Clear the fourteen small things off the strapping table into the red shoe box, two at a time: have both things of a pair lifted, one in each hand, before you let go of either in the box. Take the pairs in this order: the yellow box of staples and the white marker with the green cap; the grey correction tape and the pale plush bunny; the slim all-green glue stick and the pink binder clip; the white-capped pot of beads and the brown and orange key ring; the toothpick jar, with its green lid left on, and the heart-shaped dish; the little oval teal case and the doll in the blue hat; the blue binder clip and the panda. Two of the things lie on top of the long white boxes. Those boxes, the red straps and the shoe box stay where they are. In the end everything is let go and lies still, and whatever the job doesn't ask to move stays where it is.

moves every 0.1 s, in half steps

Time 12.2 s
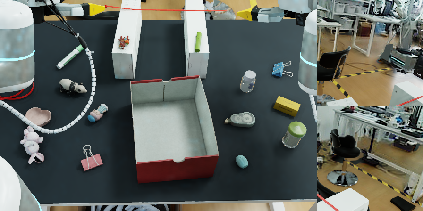C552 R568652468441532574574484566140e652601321 L454653461563536569577481440140e368593318

R508506486490496497460 L490498490494506506460
R517514473480492496460 L481496480489514512460
R538524452466484488460 L455488466480524523460
R549534436457480483460 L436484455474532534460
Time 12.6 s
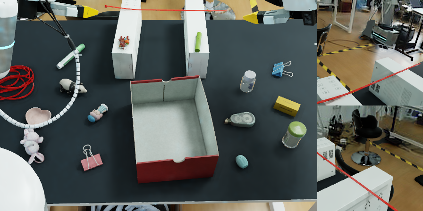C552 R570656459435547560566495575084e650580320 L452653454569550553568480430085e372574317

R571536430454482475464 L415478455477534542460
R571542425454482472481 L414476457478536545470
R571544425457484467494 L415476455480538548485
R565544424460484464500 L416474458485538549495
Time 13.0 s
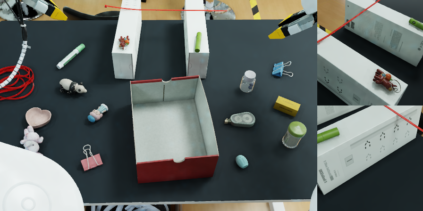C552 R583664443442575531556510582057e635546321 L438650441559577522551486415046e387542316

R562546420464486462500 L423476457489538549500
R563546418468488459500 L428478456491538550500
R562546418472488455500 L433476452493538551500
R562546418477488451500 L434474450495540550500
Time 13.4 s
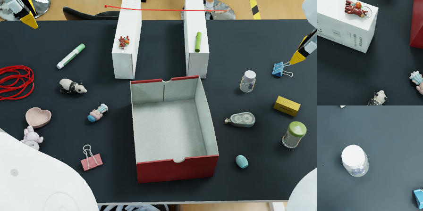C552 R596672427467594509552511584057e615529328 L424647430531595502527493404046e403526316

R554546415483488452500 L439474450499538547500
R549546415486490451500 L444476448503536545500
R536536431491494463500 L462484456502528533500e509476455
R523528451494494474500e481496510 L475488466502518522500e484494459
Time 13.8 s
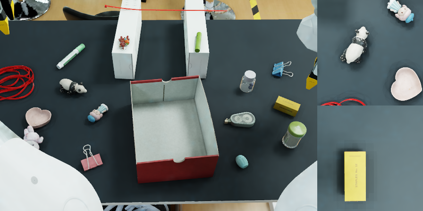C552 R605679413497600500549502587056e598522333 L412644421502600499505499400046e412517311

R511516472498498487500e512504500 L493490487503510506500
R505504496 L502492496
R504498500
hold
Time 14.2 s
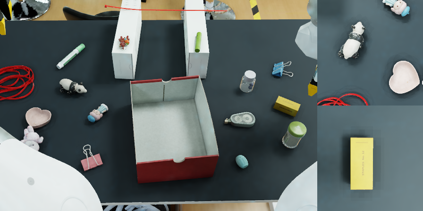C552 R606680411500600500549500587056e599523334 L412643420500600500502500400046e411517309

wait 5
R496518503 L503510511500490500500
R493536505 L506520522500480500500
R482570504 L513542539499466502500
R478590506e525564557 L516558554499452502500e501538585
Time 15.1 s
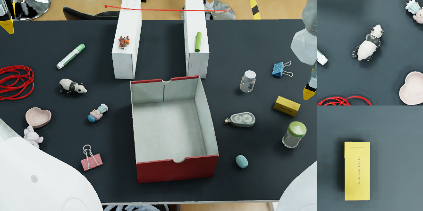C552 R605689412500600501549499587056e600527339 L413647426500600501524501403046e412519316

R481580501e526560549 L519572561497448501500e499552598
R488558505 L525574571498448499500
R499528506 L524574573497448501500
R499512502 L520578568496448503500
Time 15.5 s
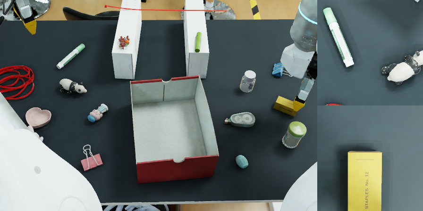C552 R602699412500600500549500587056e603535345 L418659439501600501561500421046e415529334

L519576565498448504500e522566592
L515574563498450504500e516570582
Re516506495 L515556552499466502500
Re518508496 L508542539499476502500
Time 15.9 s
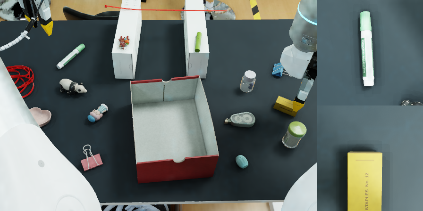C552 R602699412500600500549500587056e604536345 L421670449500600501583501444046e419539347

L505524519500488500500
R504498502 L498510508e497512510
hold
hold
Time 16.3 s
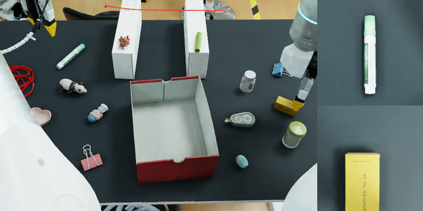C552 R602699413500600500549500587056e605536345 L422672451500600501584501446046e420541350

hold
hold
hold
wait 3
L503518504
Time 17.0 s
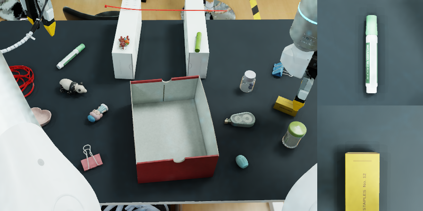C552 R602699413500600500549500587056e605536345 L421673451500600501585501447046e420542350

L507538508
L515576515497500501500
L521604521
L523618520
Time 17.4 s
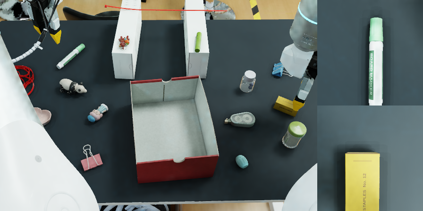C552 R602699413500600500549500587056e605536345 L422683455500600501585501448046e421548356

L524622518
L517596514
L511570509
L506536506
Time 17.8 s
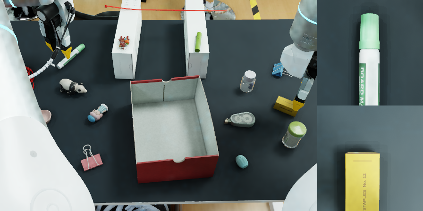C552 R602699413500600500549500587056e605536345 L426702458500600500585500447046e425561364

L501514503
L501502503
hold
hold
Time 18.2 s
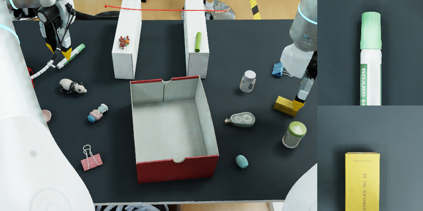C552 R602699413500600500549500587056e605536345 L426703458499600500585501447046e426562365

hold
R491510504 L508508514498500499500
R484520509499500497500 L518516526
R475534512 L524530536
R475542512 L527540538500502500500
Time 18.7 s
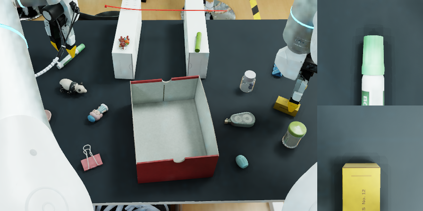C552 R600704414501600500549500587056e603539349 L429706464501600500585499448046e429567368

R484538507 L520540525
R493532501 L510536510
R497516501500502500460 L504520502499502502460
R497506501500500500460 L498508499500502500460
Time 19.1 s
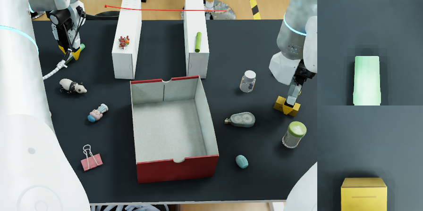C552 R598708415501600499549500587041e602543352 L432711466500600499585499447030e432572371

R499500502500500500460 L499500502500500500470
R499500502500500500474 L497500501500500500484
R499502502500500500474 L497500501500500500484
R497502501500500500474 L498500499500500500484
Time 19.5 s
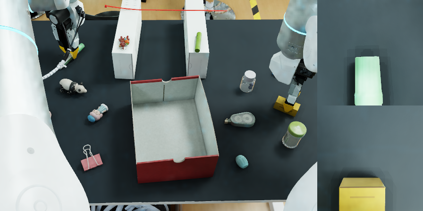C552 R598708415501600500550500587027e602543352 L431711466501600500584499446017e432572371

hold
Re508502498
Re508502498
hold
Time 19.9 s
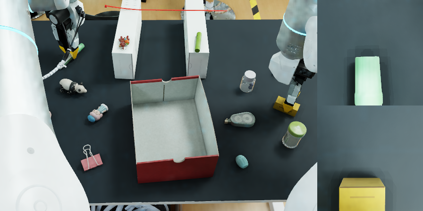C552 R598708415501600500549500587027e602543352 L431711466501600500584499446017e432572371

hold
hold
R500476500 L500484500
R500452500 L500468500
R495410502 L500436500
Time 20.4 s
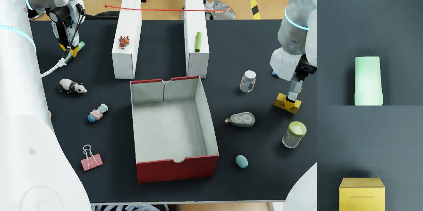C552 R598702414501600499549501587027e602538348 L432708466500600499584500446017e431570369

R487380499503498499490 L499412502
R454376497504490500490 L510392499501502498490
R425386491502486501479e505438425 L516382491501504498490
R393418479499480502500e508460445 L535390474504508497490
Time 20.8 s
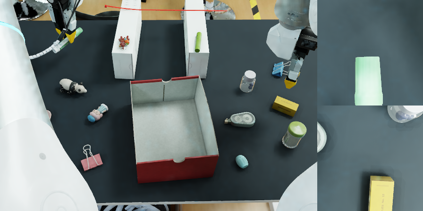C552 R587680412501600498543501590000e601525336 L433689463499600499582500443017e428559364

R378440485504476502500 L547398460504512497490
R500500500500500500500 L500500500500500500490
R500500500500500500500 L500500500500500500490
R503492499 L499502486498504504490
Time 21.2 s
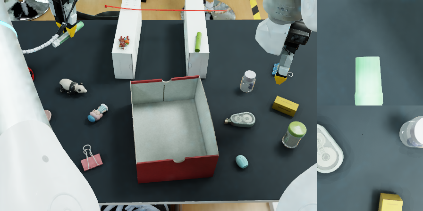C552 R582677411501600499540501592000e601523333 L435684462499600500581501442017e427553361

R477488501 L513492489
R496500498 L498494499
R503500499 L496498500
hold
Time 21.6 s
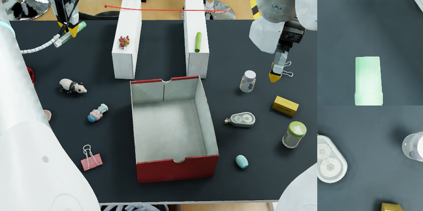C552 R578676411501600500537500593000e600523333 L437683460500600499580500440017e426552360

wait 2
R516514500500504500540
R530528500500506500540
R552556501500510500540e546542521
R569574504499514502524e557558529
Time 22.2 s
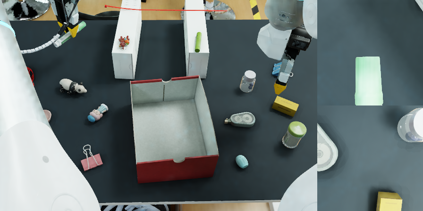C552 R584681411501600500541499591045e604526334 L437683460500600499580500440017e426552360

R578582504499516502511
R582582504500516500500
R559566501500512500500
R543548501500508500500
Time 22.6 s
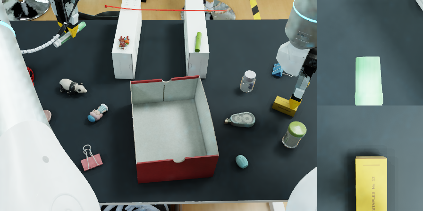C552 R600697411500600500551500586056e612537340 L436683460499600499580500440017e426552360

R518522505
R504508502
R495502504
R495502504
R495502504
R495500504
R496500503
hold
R491512509
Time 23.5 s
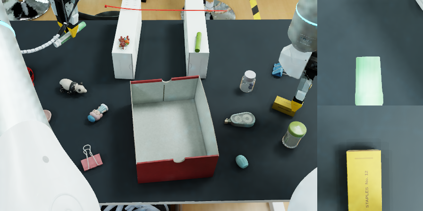C552 R601699412500600500552500585056e612539342 L436683460499600499580500440017e426552360

R483522514500498500500
R476534514497496501500
R479540513
R488536509500498500500
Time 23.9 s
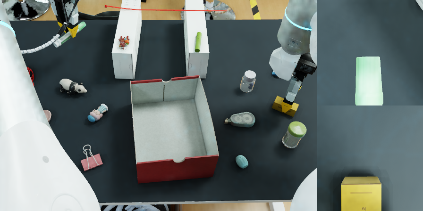C552 R596706416499600500550500587056e611544347 L436683460499600499580500440017e426552360

R496530503
R502516496498500499460
R504504497498500499460
R503500499500500500460
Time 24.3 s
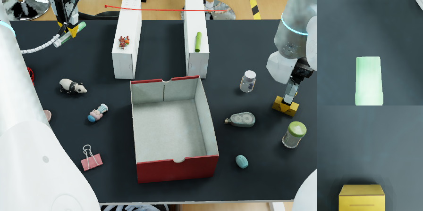C552 R596709416500600500550501587027e611546349 L436683460499600499580500440017e426552360

R503500499500500500474
R503500499500500500474
R503498499500500500474
hold
R503476499 L501484498
R501454498 L502470496
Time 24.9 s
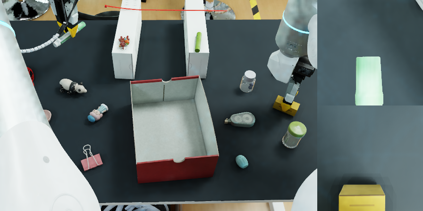C552 R597706415499600499550501587027e611544347 L436681460499600499580500440017e426550359

R493412501 L518452485502506501490
R484384500501496498490 L533442470502510501490
R453378499503490499490 L558456445501516498490e466460458
R425386491504486502490 L568472430501520498490e458466456
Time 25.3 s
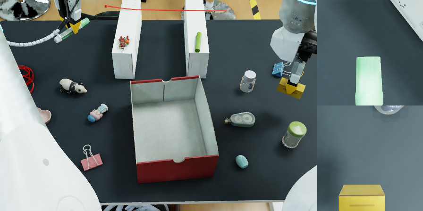C552 R594687415501600499548500588027e609532338 L440674454497600500576502435017e424544354

R391418478501480503490 L580490421498522495490
R378442473502476501490 L580498421500524496490
R366468469500472500490e492490493 L577504419499524497490
R365484467500472500490e501506507 L574506415499524497490
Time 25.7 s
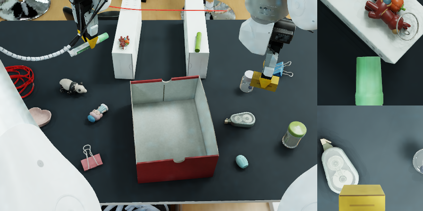C552 R568675409501600500531500595027e604525333 L457674437499600500564501423017e419539347

R361492474501472503490 L575506418499524497490e476490478
R362498469499472502490 L574506415498522499490e477494480
R363502463497472501490e483520539 L575504423499522497490
R365504464500472500490e491532545 L571504430501522498490
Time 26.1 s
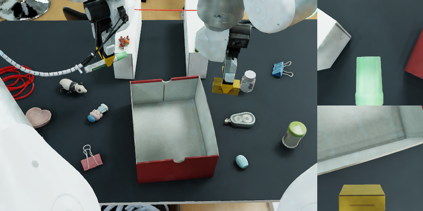C552 R542674403501600500513500599027e600527339 L469676422498600500551501414017e417537344

R365522471501474503490 L552502447501516498490
R372544471499474502490 L538500460499510497490e487504495
R424592476498482499490e467570580 L517500482e483508498
R467624489499492502490e481590583 L509498496
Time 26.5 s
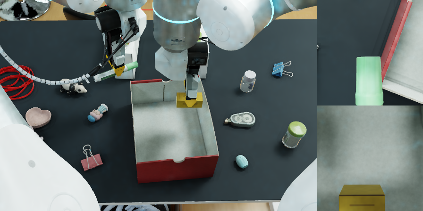C552 R523683399500600501499499600027e595535350 L475676416499600499546500411017e415537343

R496622495 L504498500
R508608493
R505574496
R505552496e502544526
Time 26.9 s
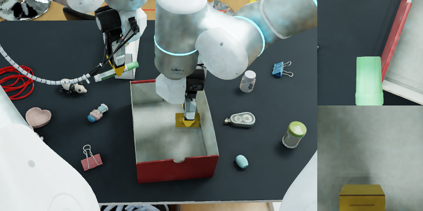C552 R523705398500600500498500600027e590548361 L476676416500600500546500411017e415537343

R500524500499500497514e516532513 Le488508500
R499508502498500499511 Le488508500
R496500503500500500508
hold
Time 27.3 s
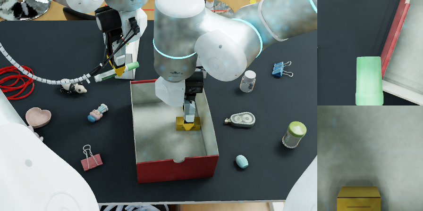C552 R523706399500600499498501600037e592551363 L476676415500600500546500411017e414538343

hold
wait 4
R500478500
R498454499
R498410504
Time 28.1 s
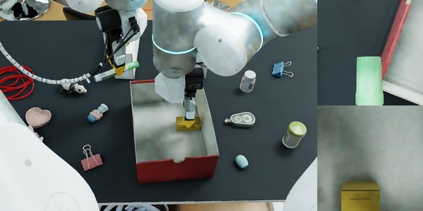C552 R523701398501600499498501600037e594548359 L476676416500600500546500411017e414538343

R501380503
R530374512503498504500
R560386515503496504500e582450413
R601450515502498501537 L516500484500506500490
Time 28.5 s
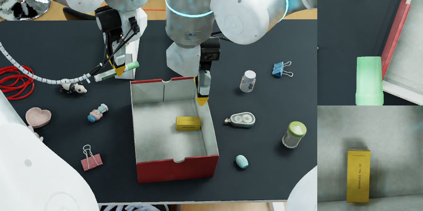C552 R529680399501600499496501600037e605539348 L476676416500600500546500411017e414538343

R619506516502496501537 L533500470500510500490
R632556505498498499521 L565500440500518500490
R622574506497498501500 L587500420500524500490
R614584508 L603502404498528499490
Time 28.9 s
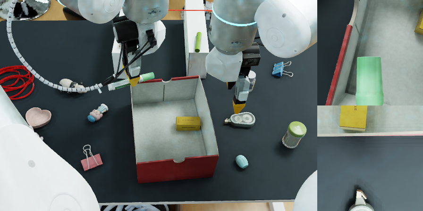C552 R555689403500600500491500600073e618542340 L488676405499600500535501406017e416537345

R609586510500500500500 L607502402498528499490
R582570504 L600530407498528499490e524524536
R560552499498500499500e511520506 L591556413498528499490e528542552
R527524501e500508504 L555600437496518498490
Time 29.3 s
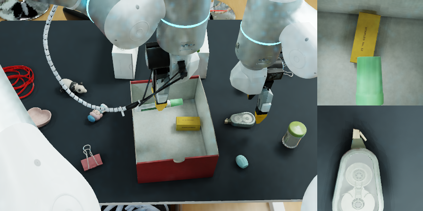C552 R570701405500600500490500599073e623548341 L506683390500600502518502402017e422541351

R509510496 L524630461496508498490
L490632476494502503490
L486616483495500504490e531566551
L490582492e515554536
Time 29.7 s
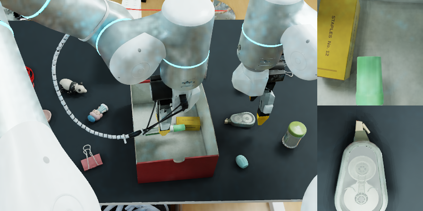C552 R571702405500600500490500599073e622548341 L506704387500600501517501401017e429552361

L496556491
L498528495497500501514
L496510498497500501511
L500502500500500500507
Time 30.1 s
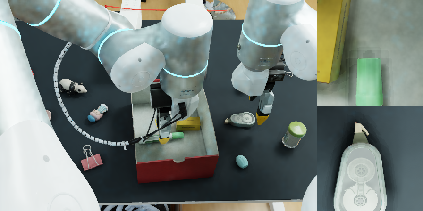C552 R571702405500600500490500599073e623548341 L506709386499600500516500401027e430556364

hold
hold
hold
L500478500
L501456498
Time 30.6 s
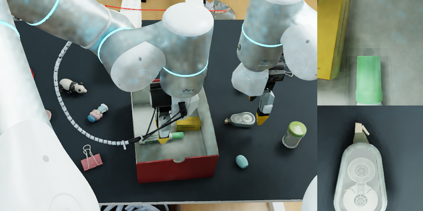C552 R571702405500600500490500599073e623548341 L506708386499600500517500401027e429554363

L502412501
L501378503501496498500
L481366505504480497500
L459368505505470496500
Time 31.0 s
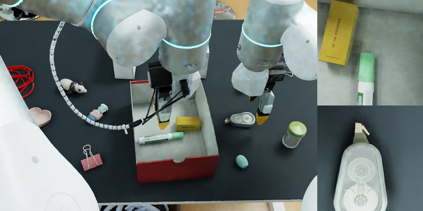C552 R571702405500600500490500599073e623548341 L504687384499600498525499403027e420545352

L422404496504456497536
L398438489504444500536
L381478480504442502522
L380500477502440501500
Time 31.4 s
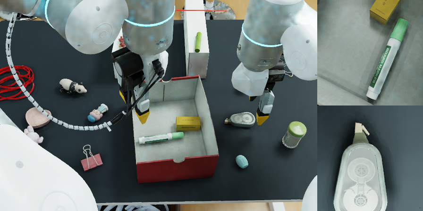C552 R571702405500600500490500599073e623548341 L486677382500600501560500420062e408535336

L378522473499440502500
L378532473499442502500
L379538472499442502500
L380542470497442501500
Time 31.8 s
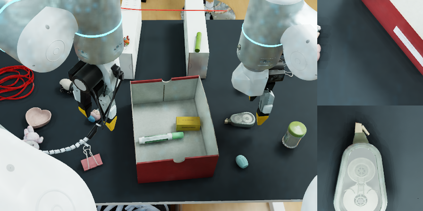C552 R571702405500600500490500599073e623548341 L465683378500600501587500451062e401532325

L380542470497442501500e483490461
L380542470498440504500e485490464
L376544468497440505500
L381542471499442502500
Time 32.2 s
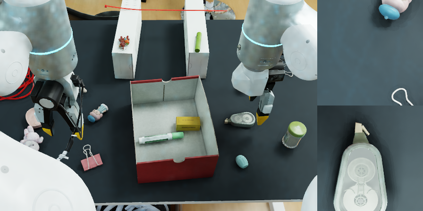C552 R571702405500600500490500599073e623548341 L446690373500600500599500485062e398531319

L381542471499442502500
L383540472497444501500
L408532476497458501500
L431522485499468502500e490504490
